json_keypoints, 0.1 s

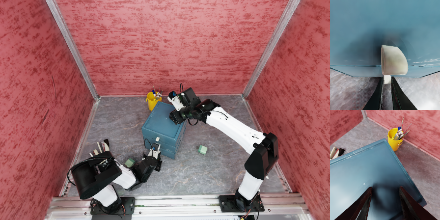R 372 -2 235, 51 40 -76, 63 -78 1, 54. L 245 94 41, 81 -36 -46, -40 -92 1, 14. Camera -141 57 880, 65 -1 -76, -2 -100 0
{"right": {"points": [310.7, -50.5, 326.4, 348.4, 26.6, 234.7, 394.9, -30.6, 235.4]}, "left": {"points": [147.2, 136.8, 96.7, 237.7, 78.3, 41.3, 251.3, 109.4, 41.0]}}

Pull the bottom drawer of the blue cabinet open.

{"right": {"points": [305.5, -52.6, 307.7, 335.6, 19.0, 208.9, 382.6, -38.7, 209.4]}, "left": {"points": [144.3, 139.3, 99.4, 235.3, 83.8, 42.3, 247.4, 112.1, 42.3]}}
